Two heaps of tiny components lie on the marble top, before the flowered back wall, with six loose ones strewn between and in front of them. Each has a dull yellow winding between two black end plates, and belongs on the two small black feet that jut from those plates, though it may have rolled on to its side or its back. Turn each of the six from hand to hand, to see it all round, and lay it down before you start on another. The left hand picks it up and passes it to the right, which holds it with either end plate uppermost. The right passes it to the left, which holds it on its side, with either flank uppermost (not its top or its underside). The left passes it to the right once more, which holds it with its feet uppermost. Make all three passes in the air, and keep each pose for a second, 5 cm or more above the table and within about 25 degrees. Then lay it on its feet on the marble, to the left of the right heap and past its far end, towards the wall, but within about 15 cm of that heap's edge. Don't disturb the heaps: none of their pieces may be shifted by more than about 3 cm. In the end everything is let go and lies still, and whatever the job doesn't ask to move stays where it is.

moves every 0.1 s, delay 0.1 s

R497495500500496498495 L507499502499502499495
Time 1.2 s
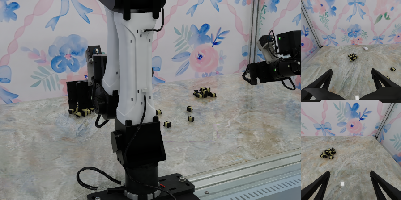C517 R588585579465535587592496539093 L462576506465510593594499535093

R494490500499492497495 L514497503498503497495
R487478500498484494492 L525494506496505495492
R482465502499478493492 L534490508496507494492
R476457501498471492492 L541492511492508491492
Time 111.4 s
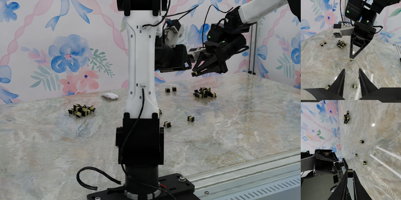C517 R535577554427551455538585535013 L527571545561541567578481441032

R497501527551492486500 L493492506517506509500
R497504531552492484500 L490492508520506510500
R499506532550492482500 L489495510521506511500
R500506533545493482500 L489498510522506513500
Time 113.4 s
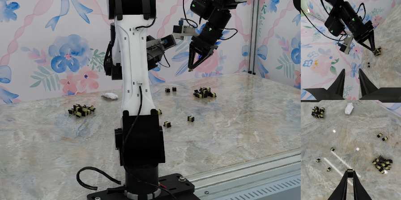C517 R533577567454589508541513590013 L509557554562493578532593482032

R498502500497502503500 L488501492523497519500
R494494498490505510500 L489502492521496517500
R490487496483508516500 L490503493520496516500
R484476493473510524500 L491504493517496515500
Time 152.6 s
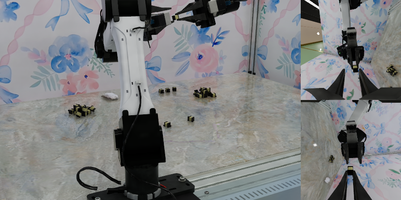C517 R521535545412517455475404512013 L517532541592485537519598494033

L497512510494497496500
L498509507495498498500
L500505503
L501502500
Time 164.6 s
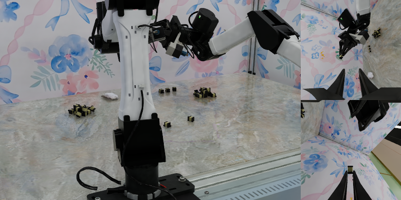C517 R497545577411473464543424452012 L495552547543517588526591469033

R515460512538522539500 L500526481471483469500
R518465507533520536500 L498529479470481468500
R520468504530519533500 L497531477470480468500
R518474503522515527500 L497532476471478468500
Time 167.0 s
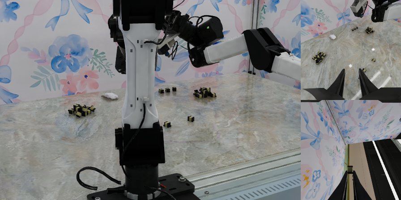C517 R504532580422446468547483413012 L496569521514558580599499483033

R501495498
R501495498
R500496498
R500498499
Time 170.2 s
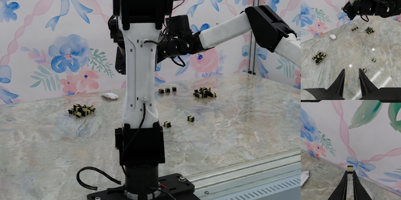C517 R500577613446531579576478561013 L495569521514557581599499483033

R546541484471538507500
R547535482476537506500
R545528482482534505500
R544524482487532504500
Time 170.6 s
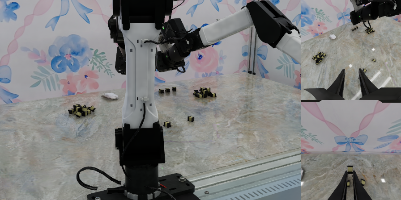C517 R513588609474551582594493534013 L495569521514557581599499483033

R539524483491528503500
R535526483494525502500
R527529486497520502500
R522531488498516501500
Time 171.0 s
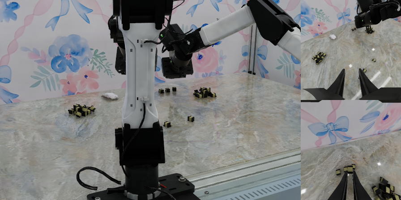C517 R523595604494558581599496511013 L495569521514557581599499483033

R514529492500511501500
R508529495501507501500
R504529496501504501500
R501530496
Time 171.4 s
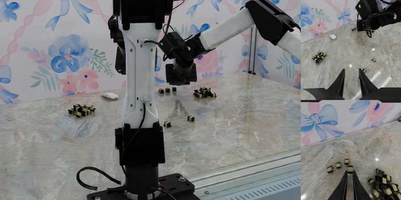C517 R527599603499558581600497503013 L495569521514557581599499483033

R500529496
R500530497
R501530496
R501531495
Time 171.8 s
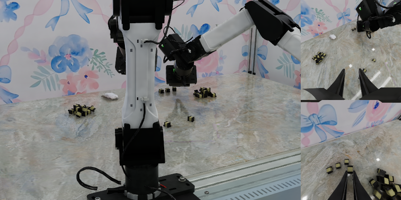C517 R526599603498557582600499502013 L495569521514557581599499483033

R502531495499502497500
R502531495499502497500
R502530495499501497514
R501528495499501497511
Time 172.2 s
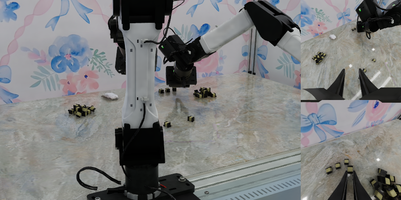C517 R526601603499557582600499502016 L495569521514557581599499483033

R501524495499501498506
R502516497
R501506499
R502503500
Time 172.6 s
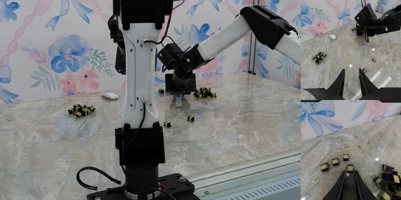C517 R526607602501557582600498501023 L495569521514557581599499483033

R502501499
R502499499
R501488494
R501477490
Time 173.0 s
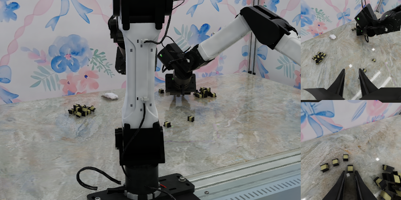C517 R526607602501557582600498500023 L495569521514557581599499483033

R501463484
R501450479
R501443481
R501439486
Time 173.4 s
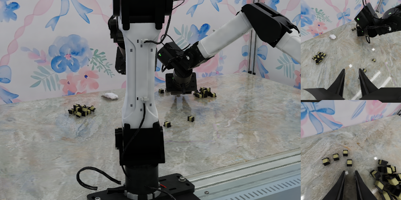C517 R526603597502559581600495502023 L495569521514557581599499483033

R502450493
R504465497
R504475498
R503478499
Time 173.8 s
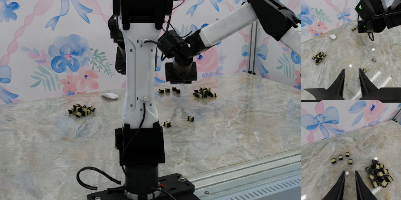C517 R526596595502559581600496501023 L495569521514557581599499483033

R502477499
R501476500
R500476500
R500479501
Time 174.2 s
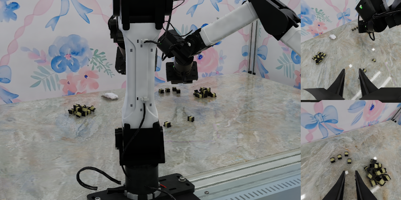C517 R527593595502559581600495501023 L495569521514557581599499483033

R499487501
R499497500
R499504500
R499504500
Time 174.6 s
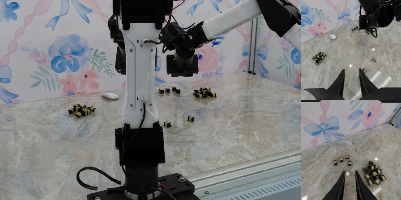C517 R527589595501557582600497501023 L495569521514557581599499483033

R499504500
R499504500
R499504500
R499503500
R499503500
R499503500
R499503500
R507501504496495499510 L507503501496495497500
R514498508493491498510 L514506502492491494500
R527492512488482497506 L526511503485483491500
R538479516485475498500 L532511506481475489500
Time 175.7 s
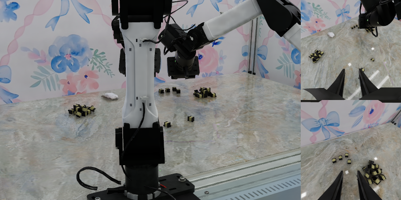C517 R530593595499563578600493507032 L501573521514563576599495487033

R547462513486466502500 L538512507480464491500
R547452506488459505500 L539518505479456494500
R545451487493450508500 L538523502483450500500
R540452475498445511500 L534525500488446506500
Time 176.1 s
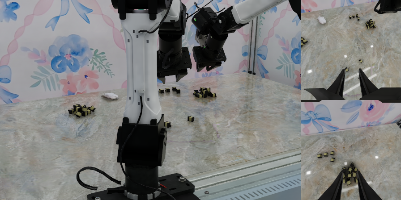C517 R552582600479574564594498533032 L521578526500577564598488515033

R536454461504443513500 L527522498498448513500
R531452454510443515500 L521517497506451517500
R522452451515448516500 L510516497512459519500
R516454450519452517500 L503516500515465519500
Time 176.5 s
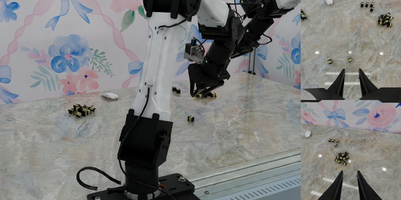C517 R570570591447569549572505569032 L538588527468577555585498552033

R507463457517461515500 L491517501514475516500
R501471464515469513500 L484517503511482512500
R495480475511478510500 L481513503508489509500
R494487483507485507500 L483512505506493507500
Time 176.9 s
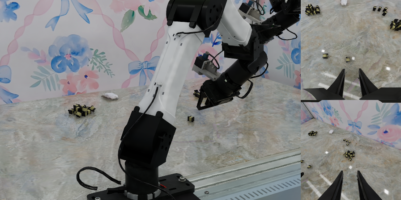C517 R574563582430558541552502586032 L538596528452569554575501566033

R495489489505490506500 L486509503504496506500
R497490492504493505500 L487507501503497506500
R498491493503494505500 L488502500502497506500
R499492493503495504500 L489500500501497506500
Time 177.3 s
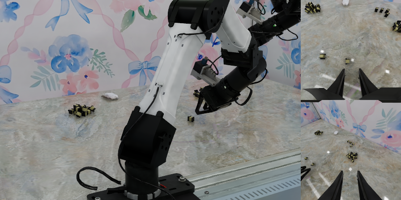C517 R573562580425555537545501589032 L538599529450567555574498568033

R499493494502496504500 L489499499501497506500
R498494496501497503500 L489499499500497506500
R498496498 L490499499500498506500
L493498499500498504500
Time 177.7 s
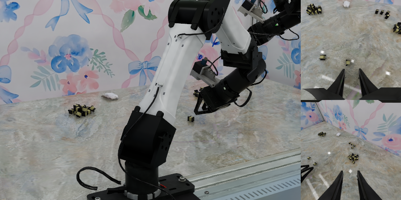C517 R573560579422552535542501591032 L536600529448565555572500569033

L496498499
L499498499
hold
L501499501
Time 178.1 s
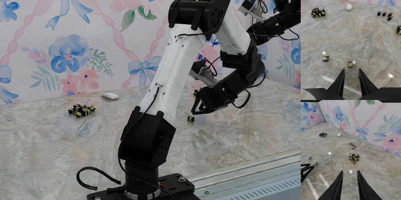C517 R572560579422551535541501591032 L535599529445563555572502570033

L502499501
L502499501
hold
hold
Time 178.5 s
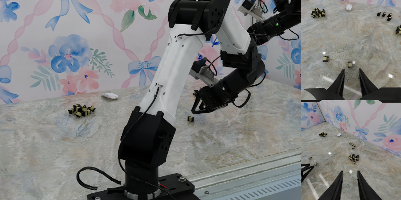C517 R572560579422551535541501591032 L535599529445563555572501570033

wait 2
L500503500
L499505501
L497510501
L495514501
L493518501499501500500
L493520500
